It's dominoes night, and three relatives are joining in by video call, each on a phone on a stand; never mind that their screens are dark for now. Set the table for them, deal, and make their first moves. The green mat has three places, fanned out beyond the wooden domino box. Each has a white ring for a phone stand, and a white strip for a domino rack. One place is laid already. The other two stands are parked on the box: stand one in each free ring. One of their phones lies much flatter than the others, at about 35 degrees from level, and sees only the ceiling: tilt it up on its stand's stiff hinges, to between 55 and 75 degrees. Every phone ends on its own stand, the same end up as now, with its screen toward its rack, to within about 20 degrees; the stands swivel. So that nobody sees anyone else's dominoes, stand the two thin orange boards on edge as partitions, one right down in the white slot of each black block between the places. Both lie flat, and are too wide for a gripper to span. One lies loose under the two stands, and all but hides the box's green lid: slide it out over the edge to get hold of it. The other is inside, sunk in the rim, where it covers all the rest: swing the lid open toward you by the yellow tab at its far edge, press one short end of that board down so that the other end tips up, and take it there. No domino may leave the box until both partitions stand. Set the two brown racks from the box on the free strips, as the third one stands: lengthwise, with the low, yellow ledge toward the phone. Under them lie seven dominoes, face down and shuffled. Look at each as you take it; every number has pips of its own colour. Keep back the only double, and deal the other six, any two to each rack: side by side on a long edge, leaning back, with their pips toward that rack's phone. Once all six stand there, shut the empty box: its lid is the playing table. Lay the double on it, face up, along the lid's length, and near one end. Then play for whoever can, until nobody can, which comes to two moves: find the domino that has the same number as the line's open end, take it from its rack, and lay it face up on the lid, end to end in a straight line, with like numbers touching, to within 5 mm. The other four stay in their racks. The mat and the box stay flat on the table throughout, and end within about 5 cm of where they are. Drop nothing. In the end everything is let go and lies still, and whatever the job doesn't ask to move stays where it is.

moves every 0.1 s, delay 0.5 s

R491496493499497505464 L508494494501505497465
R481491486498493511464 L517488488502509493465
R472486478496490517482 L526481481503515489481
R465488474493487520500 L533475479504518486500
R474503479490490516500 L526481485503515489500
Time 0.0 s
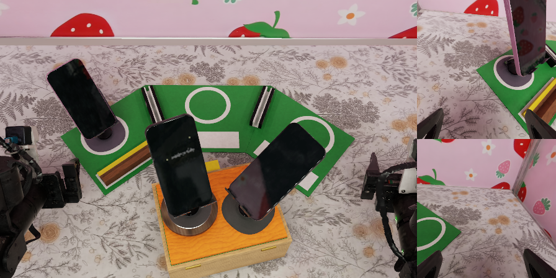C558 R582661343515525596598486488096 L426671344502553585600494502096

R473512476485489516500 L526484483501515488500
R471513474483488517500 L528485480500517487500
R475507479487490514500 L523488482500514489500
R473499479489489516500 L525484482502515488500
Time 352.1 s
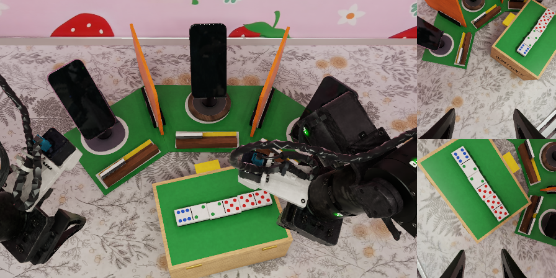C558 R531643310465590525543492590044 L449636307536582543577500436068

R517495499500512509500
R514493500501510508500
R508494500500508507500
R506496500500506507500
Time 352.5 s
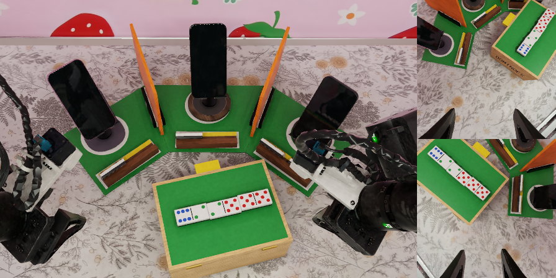C558 R540640310463587534559493581044 L449636307536582543577500436068

R504497501499505506500
R503497501500505506500
R502496501500504506500
R502496501501504506500
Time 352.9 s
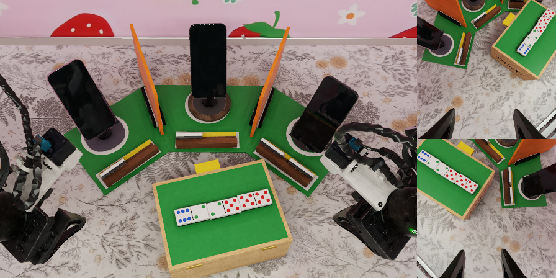C558 R548638309464585539569496572044 L449636307536582543577500436068

R503496502501504505500
R500497502501503505500
R497497503500501504500
R495498503500500504500
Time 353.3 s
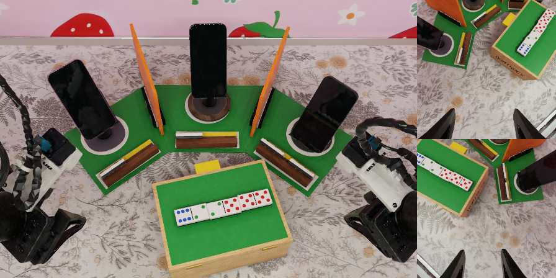C558 R551638308464584541573498568044 L449636307536582543577500436068

R495498504500500504500
R495498505501500504500
R495497505501500503500
R495498505501500503500
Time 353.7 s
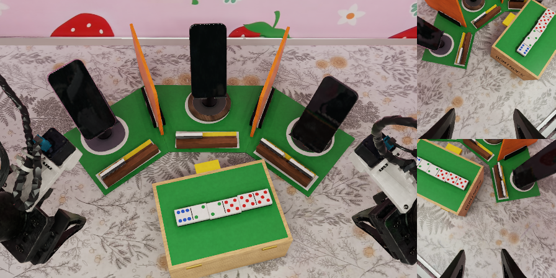C558 R553637308464583542575499566044 L449636307536582543577500436068

R496498505
R497498505
R498498503
R499499502
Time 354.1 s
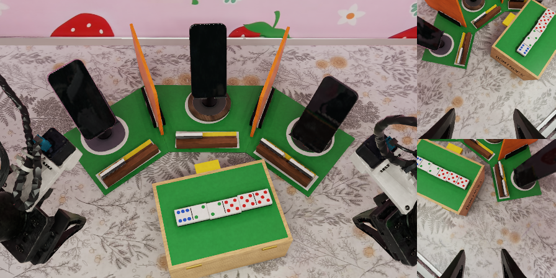C558 R553637307463583541575500566044 L449636307536582543577500436068

hold
hold
hold
hold
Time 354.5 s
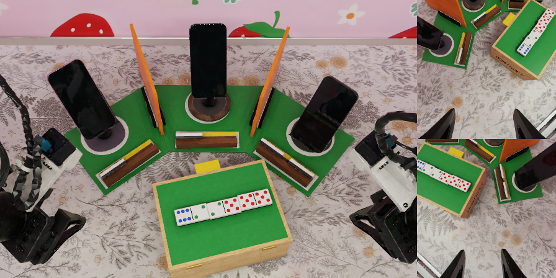C558 R552637308462582542575502566044 L449636307536582543577500436068

hold
hold
hold
hold
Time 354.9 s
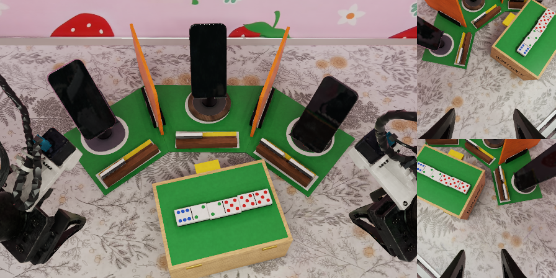C558 R552637309462582543576501566044 L449636307536582543577500436068

hold
hold
hold
hold
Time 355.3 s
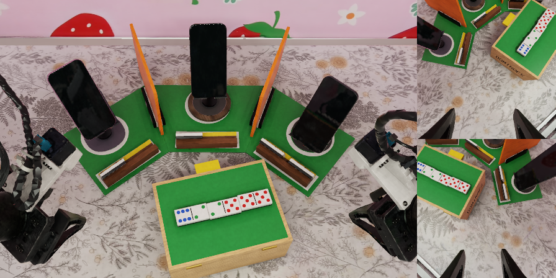C558 R552637309462582542576501566044 L449636307536582543577500436068

hold
hold
hold
hold
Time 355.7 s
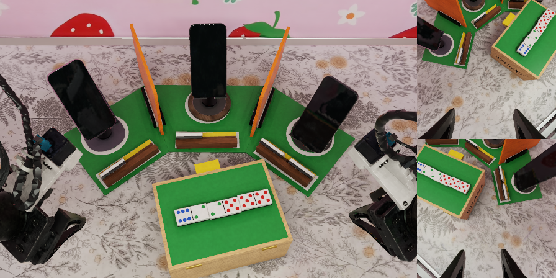C558 R552637309462582542576502566044 L449636307536582543577500436068

done
